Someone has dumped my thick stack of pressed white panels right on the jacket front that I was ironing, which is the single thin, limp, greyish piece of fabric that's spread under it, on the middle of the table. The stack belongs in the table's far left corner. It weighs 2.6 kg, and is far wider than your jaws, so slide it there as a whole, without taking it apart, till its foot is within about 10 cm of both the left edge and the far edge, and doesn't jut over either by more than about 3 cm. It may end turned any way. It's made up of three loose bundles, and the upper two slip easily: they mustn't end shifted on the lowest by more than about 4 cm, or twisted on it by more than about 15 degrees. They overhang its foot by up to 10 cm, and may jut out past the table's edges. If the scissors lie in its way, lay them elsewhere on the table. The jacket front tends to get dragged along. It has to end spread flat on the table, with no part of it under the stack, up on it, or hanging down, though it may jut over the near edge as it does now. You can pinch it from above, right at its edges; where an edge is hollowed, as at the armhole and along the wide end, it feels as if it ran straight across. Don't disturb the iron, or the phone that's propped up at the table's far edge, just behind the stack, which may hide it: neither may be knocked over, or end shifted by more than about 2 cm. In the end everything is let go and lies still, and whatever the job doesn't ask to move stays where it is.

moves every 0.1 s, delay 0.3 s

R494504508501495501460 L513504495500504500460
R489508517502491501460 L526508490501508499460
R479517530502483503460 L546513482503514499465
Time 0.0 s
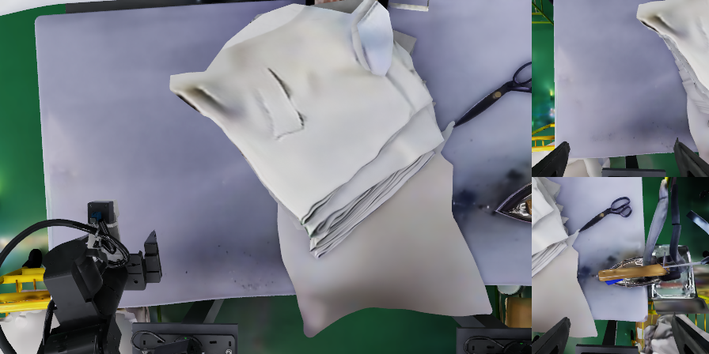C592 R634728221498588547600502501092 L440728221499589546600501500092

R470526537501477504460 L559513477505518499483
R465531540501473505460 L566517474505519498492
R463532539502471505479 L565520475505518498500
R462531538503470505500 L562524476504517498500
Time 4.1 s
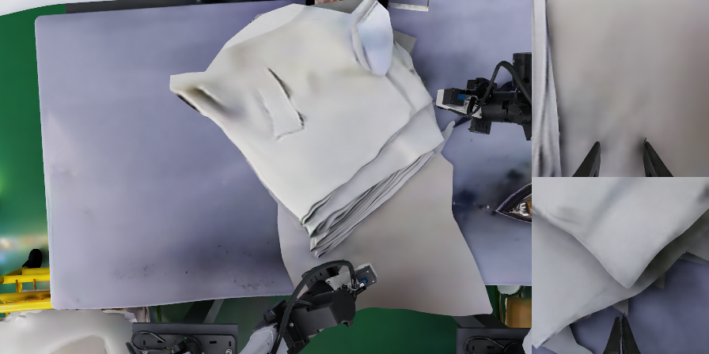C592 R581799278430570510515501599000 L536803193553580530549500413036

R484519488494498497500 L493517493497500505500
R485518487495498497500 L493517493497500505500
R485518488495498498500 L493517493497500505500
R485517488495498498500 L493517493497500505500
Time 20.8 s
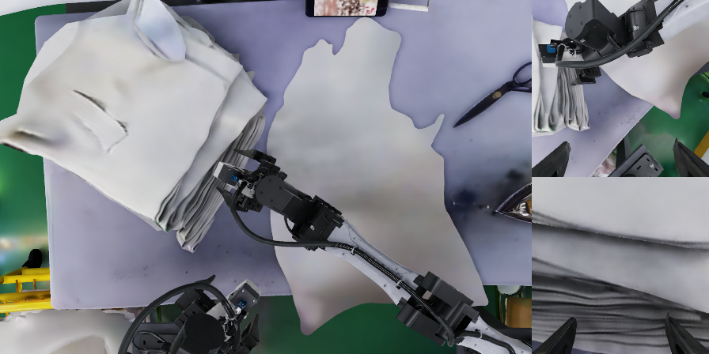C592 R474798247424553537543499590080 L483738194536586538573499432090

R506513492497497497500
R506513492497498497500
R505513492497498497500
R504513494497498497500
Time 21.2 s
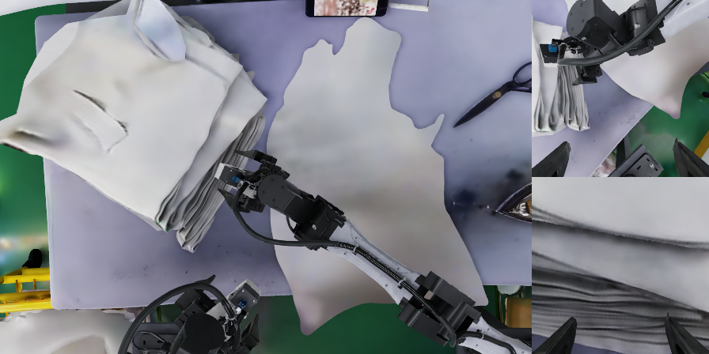C592 R475798247423553535541500591080 L483738194536586538573499432090

R503511496498499498500
R503510497
R503509497
R502508499
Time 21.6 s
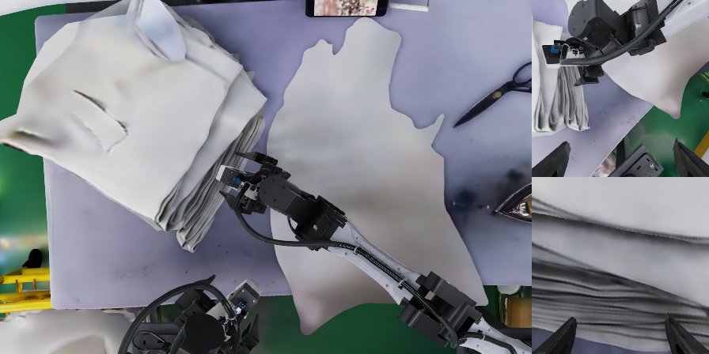C592 R475798245423554533539500592080 L483738194536586538573499432090

R502507499
R502507499
R501506500
R501506500
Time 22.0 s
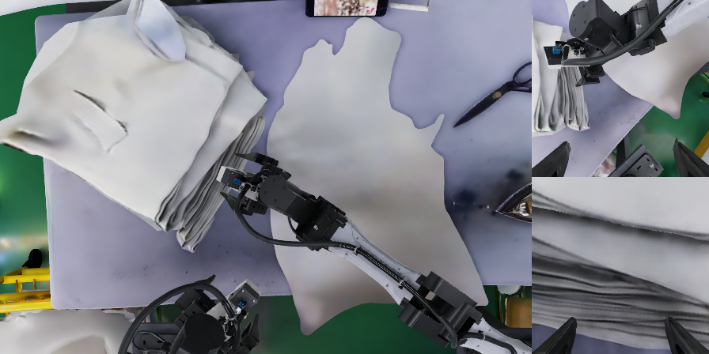C592 R476799245423555532539501592080 L483738194536586538573499432090

R501505500
R501505500
R501505500
R501504501
R501504501
R501504500
R501504500
R501504500
R501504501
R501503501
R501503500
R501504500
R501503501
R500503500
R500503500
R500503501
R500503501
R500503501
R500503500
R500502500
R500502500
R500502500
R500502500
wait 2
R504490502501501500500
R507479505501501501500
R521473502499503498500
R534467499497505494500
R554456498495508491500
R564443501496511490500
R574438505496513489500
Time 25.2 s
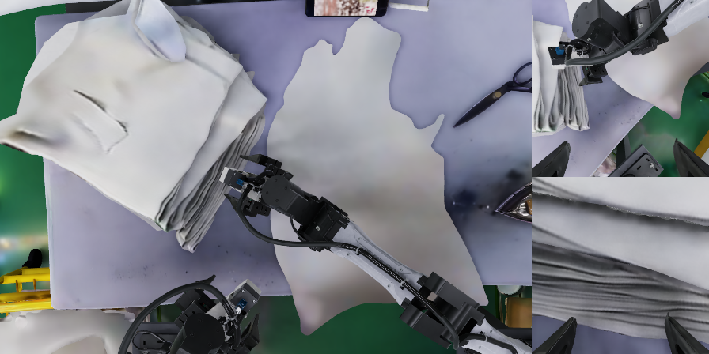C592 R482803242428563529540503592080 L483738194536586538573499432090

R574437509498513490500
R574443511499513491500
R573448510499512491500
R573459510499511490500
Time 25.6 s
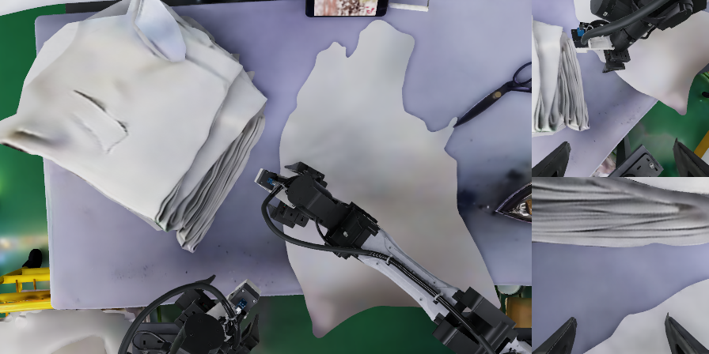C592 R507800238448582525551506586080 L483738194536586538573499432090

R573468511499510490500
R566481511501507493500
R559491511503504496500
R542498510506501500500
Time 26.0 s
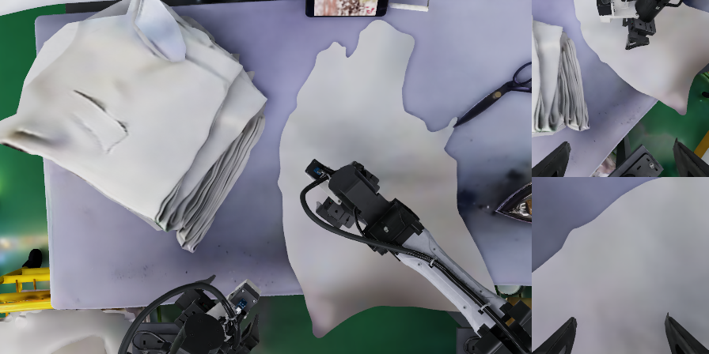C592 R534797238468593520564505577080 L483738194536586538573499432091

R526500510508498503500
R514498508508497503500
R512503504505498501500
R517508499501499498500
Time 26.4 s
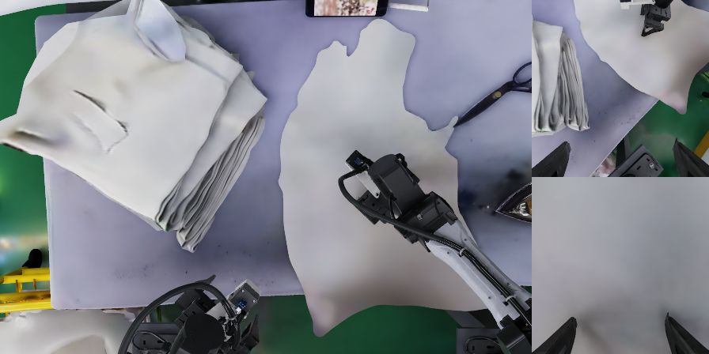C592 R550803240473594521568503573080 L483738194536586538573499432091

R522512494497500495500
R530513492497501494500
R537512492497502494500
R538509494498502494500
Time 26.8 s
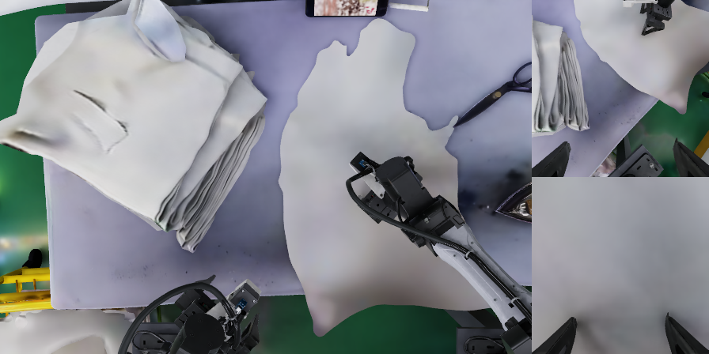C592 R551803240471593523566503575080 L483738194536586538573499432091

R537508495499502494500
R529508494499502495500
R525508494498502495500
R522508494498502495500
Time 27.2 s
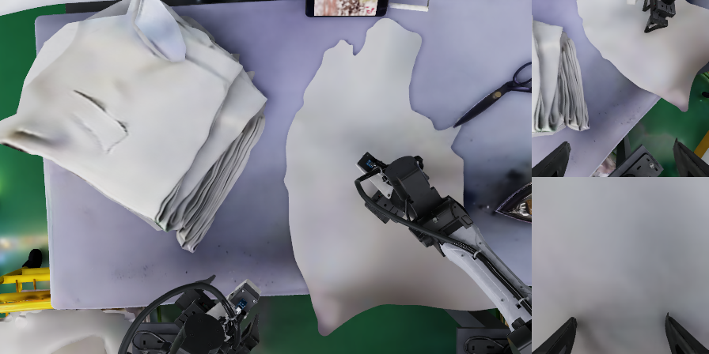C592 R555803240470593523565502576080 L483738194536586538573499432091

R521508494498502495500
R521508494498502495500
R521508494498503495500
R520508494498503495500
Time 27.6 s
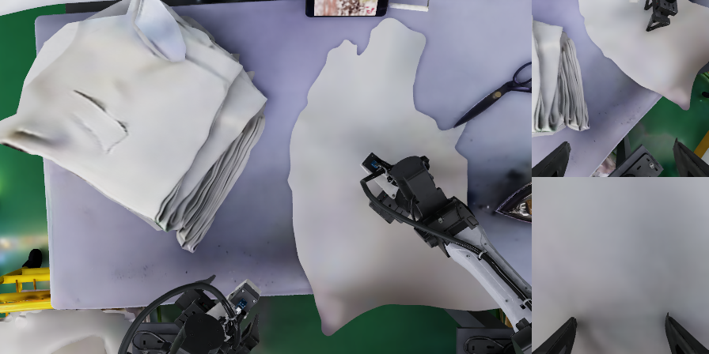C592 R556803240470593523565502576080 L483738194536586538573499432091

R520508494498503495500
R520508494498503494500
R520508494498503494500
R520507494498503495500
R520507494498503495500
R520507494498503495500
R500500500500500500500
hold
R502502498
R502502498
R498486505503500502512
R493471511507500505512
R496455511507503504506
R500439509506506502500
R511412506507511503500
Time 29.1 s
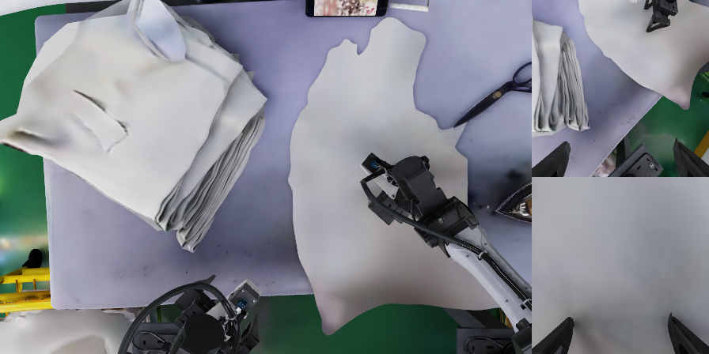C592 R555803240469592523565503576091 L483738194536586538573499432091

R517388508511514505500
R526383507514515507500
R533393506514515508500
R535417501512513506500
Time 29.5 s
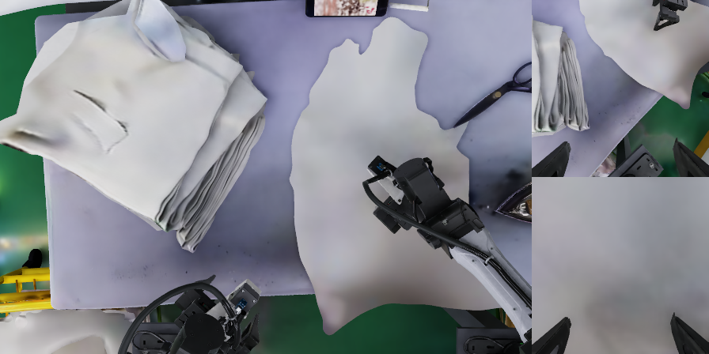C592 R562793234478596516571505570091 L483738194536586538573499432091

R531434499510510505500
R516449502511506505500
R506458506511503505500
R500464507511501505500
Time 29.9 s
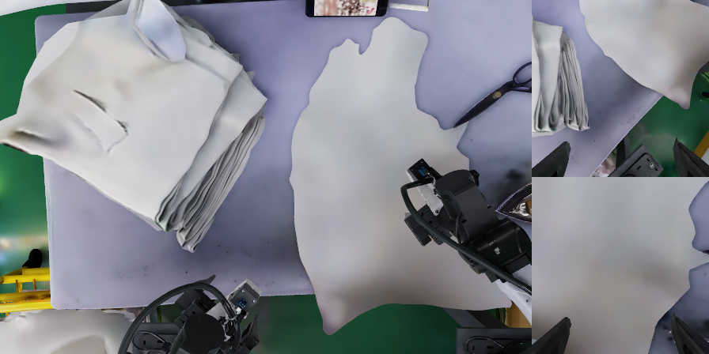C592 R574772231480596521580503559091 L483738194536586538573499432091

R499465507511500505500
R499465507511500505500
R499465507511500505500
R499468507510500504500
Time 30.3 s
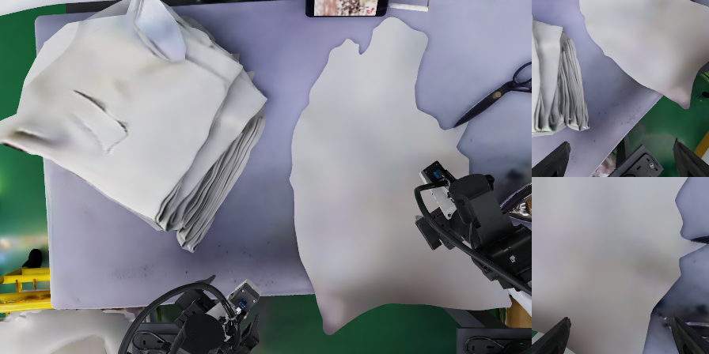C592 R576770231481596522582503557091 L483738194536586538573499432091

R500478505507500503500
R500490503503500501500
hold
hold
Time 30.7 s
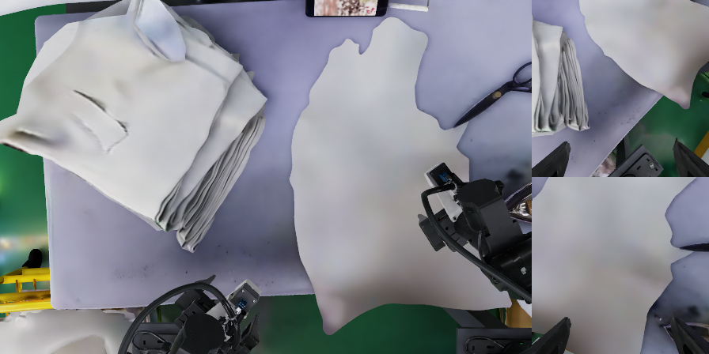C592 R575762233477592531582501557091 L483738194536586538573499432091

hold
hold
hold
hold
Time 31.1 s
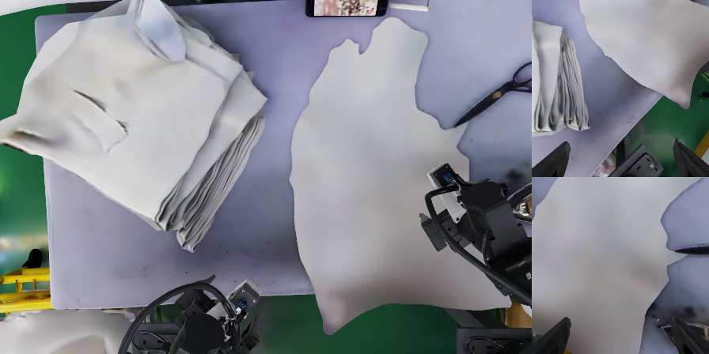C592 R575761233477592531582501557091 L483738194536586538573499432091

R500502500
R500502499
R500502499
R500502499
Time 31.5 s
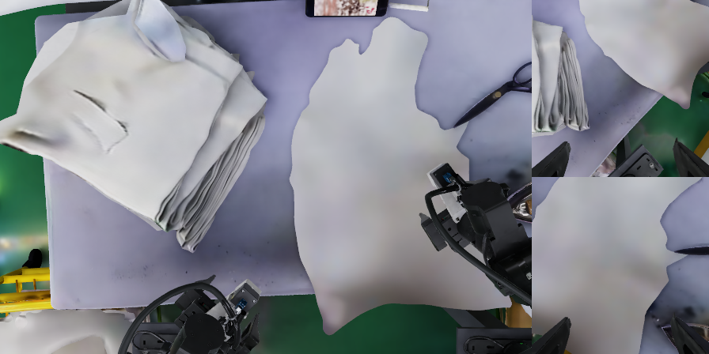C592 R575761233477592532582501557091 L483738194536586538573499432091

R500502499
R500502499
R500502500
R500502500
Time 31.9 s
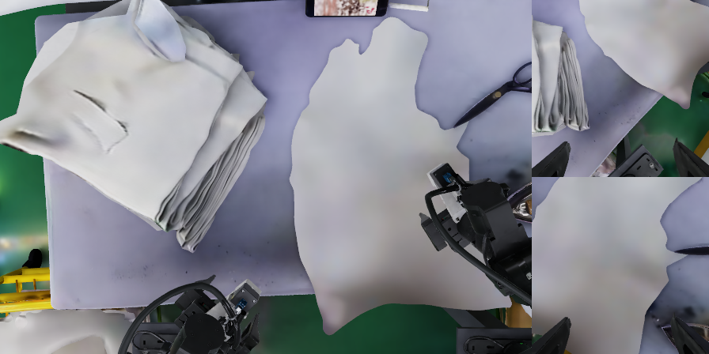C592 R575761233477592532582501557091 L483738194536586538573499432091

R500502500
R500502499
hold
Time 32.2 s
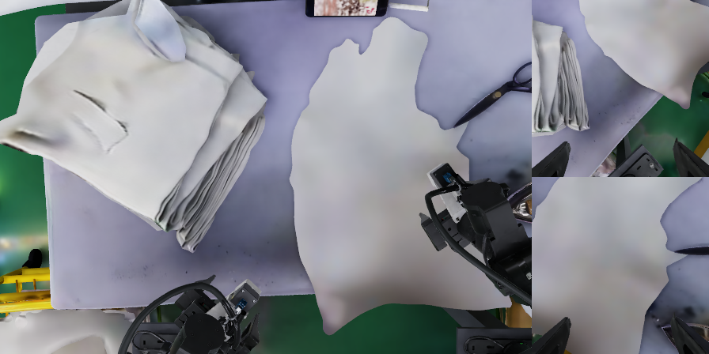C592 R575761233477592532582501557091 L483738194536586538573499432091

done
